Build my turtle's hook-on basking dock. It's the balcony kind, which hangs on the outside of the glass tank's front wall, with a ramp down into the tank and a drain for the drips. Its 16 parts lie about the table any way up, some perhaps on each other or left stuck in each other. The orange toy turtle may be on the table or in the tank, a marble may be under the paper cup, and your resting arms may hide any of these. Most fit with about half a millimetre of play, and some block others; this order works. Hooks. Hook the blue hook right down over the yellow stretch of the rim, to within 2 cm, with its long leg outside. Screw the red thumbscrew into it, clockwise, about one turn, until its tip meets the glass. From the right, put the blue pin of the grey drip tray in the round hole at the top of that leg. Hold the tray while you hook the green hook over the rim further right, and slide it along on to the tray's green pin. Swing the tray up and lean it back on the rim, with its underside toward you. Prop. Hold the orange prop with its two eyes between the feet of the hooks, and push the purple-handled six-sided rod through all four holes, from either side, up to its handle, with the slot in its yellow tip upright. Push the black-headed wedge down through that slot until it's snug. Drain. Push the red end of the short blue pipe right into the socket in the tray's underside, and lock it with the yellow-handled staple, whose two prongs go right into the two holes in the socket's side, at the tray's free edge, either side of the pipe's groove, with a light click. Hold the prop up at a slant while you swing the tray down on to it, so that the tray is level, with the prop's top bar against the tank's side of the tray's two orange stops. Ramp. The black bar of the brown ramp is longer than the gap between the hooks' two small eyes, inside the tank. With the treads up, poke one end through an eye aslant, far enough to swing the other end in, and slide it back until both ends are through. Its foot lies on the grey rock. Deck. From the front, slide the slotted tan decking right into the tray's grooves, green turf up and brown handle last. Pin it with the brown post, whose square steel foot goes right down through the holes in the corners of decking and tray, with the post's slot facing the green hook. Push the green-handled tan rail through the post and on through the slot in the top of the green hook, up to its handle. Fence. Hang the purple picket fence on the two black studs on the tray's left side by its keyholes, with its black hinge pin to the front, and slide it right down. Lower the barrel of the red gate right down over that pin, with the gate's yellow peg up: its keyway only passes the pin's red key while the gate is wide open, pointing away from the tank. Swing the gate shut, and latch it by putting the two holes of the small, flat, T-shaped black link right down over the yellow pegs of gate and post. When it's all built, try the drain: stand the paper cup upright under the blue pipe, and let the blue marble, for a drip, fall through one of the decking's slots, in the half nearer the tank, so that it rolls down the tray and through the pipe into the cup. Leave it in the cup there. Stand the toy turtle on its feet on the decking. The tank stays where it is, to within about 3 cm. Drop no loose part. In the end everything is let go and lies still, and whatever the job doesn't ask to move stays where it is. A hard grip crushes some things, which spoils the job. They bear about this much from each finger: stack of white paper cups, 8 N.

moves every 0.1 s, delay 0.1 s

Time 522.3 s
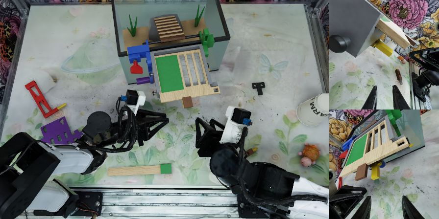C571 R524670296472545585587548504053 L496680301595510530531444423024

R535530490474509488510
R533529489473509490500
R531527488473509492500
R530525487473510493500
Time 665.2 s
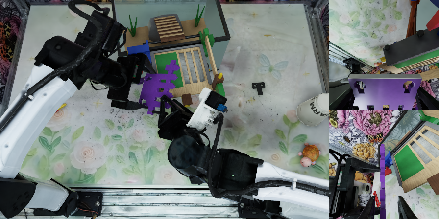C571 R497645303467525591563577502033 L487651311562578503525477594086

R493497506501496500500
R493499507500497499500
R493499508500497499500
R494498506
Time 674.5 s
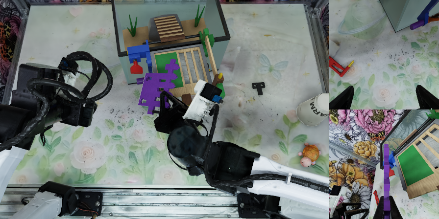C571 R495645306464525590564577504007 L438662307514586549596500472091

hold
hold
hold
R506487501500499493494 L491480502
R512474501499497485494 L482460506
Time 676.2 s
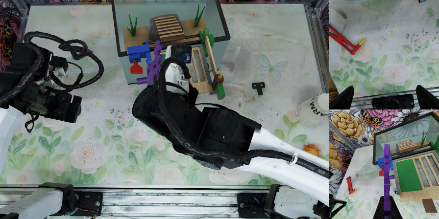C571 R491633310475554580595529510007 L426668303498598517597506478091

R485525503492495482494 L491531472484494509500
R486529503492495481494 L489531470483495511500
R486531503491495479494 L487531467482495512500
R488528503492496482494 L488527469484495511500
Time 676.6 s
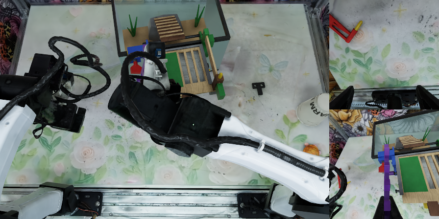C571 R484638312480562576598515514007 L424678296488599503597513480091

R494530504493496484494 L486525466483496512500
R502532505494497486494 L485524464483496514500
R504526505495498490494 L486520466484497513500
R505529509496499492494 L486517464484499514500
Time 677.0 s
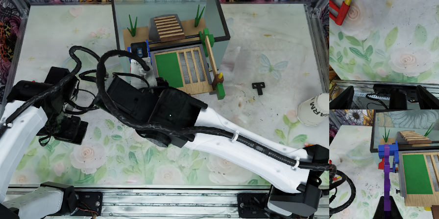C571 R482644314485567572599505516007 L421687288477597488596521479091

R506534511496499494494 L486513463485500516500
R504531509497499495494 L491509463488504517500
R502518505498499498494 L496504466491506517500
R498504501 L504494476498509516500
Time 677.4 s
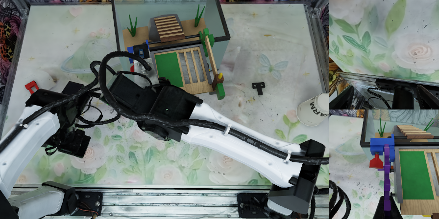C571 R484652317489570570599499516007 L420692280463591482590531470091

R498502500 L510486482503511514500
R500503499 L515480487508513512500
R501503498 L515478489510513511500
R501503498 L515477492511513510500
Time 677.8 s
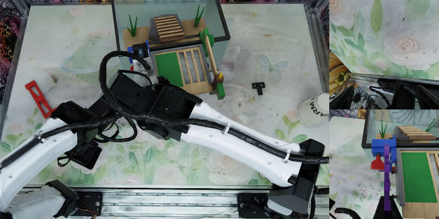C571 R483652317488570570598500517007 L428690277454589499580541456091

R501501498 L516475495513512509500
L517474498514513507500
L516474499515513506500
L515474500516513505500
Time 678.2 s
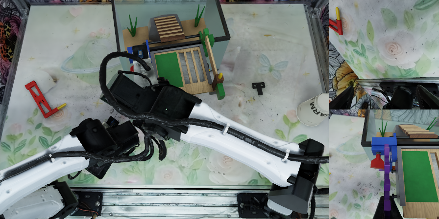C571 R483653317488570570598500518007 L438685277455587521569549447091

L516474501517513504500
L517473502517514502500
L517473504518514501500
L518473505518514499500
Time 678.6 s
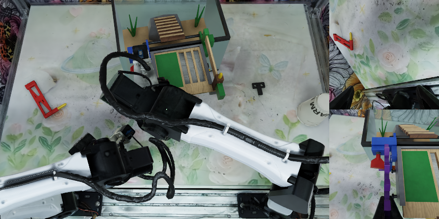C571 R484652317487570570598500518007 L448680276463583542560556443091

L518473506518515498500
L520472507518516496500
L522472509518516495500
L526474511517516493500
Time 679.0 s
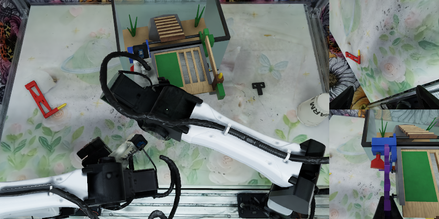C571 R484652317487570570598500518007 L456675276478577560553561441091

L529476512516516492500
L533483518514514493500
L534489521511512494500
L527493519509508496500
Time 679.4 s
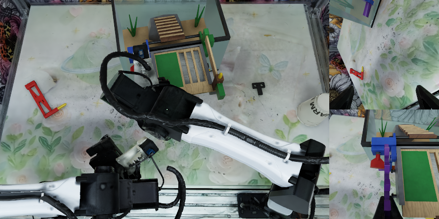C571 R484652317488570570598500518007 L466671279496571570550562440091

L521498519507505499500
L516503517505503502500
L513506517504502503500
L510506514504501503500
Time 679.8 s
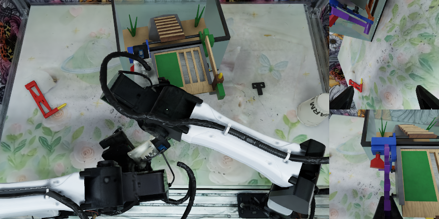C571 R484652317488570570598500518007 L473672283501569572550563440091

L507505512503501502500
L505504510503500502500
L503503510503500503500
L503504509502500503500
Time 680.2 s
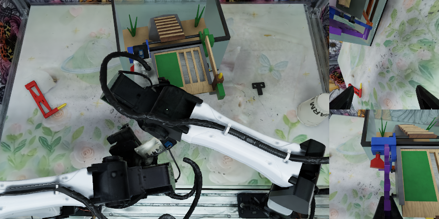C571 R484652317488570570598500518007 L477673285502568573549563440091

L502504509502500503500
L501503508502499503500
L499503506502499503500
L497502504502499503500
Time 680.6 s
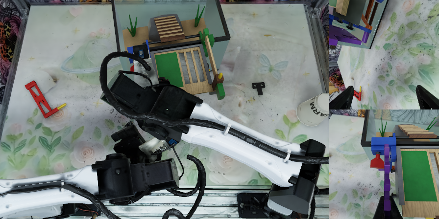C571 R484652317488570570598500518007 L479674287503568574549563440091

L495501504502499503500
L494501503502499503500
L493501503501498503500
L493500503501498503500
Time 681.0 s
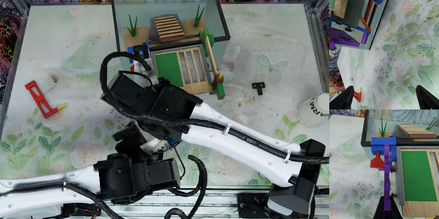C571 R484652317488570570598500517007 L479675287503567574549563440091

L494500503501498503500
L495500502501499503500
L496500501
L498500500
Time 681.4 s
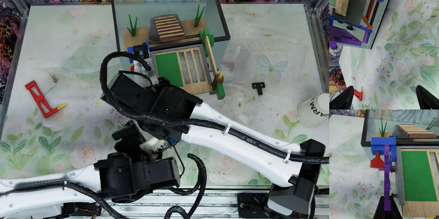C571 R484652317488570570598500517007 L478674288501567575548565441091

hold
hold
hold
hold
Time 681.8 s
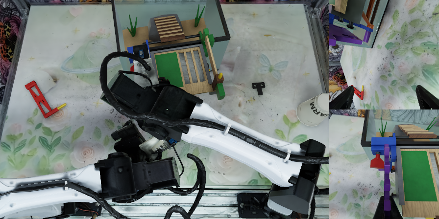C571 R484652317488571570598500517007 L477675288500567575547566441091

hold
R502501505
R503501510
R502501513
R500501514
R496501509
R494501508
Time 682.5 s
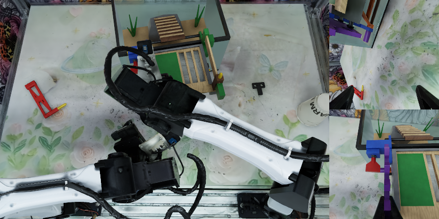C571 R486652319489571570599501516007 L477675288500567575548566441091

R494501510
R494501511
R495500510
R497501509
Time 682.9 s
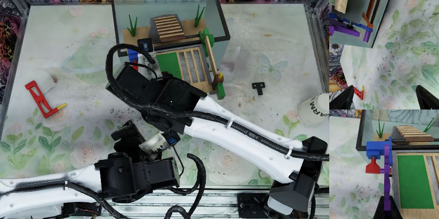C571 R486652320488571569599501516007 L477675288500567575548566441091

R498502508
R498502507
R499502506
R500503506
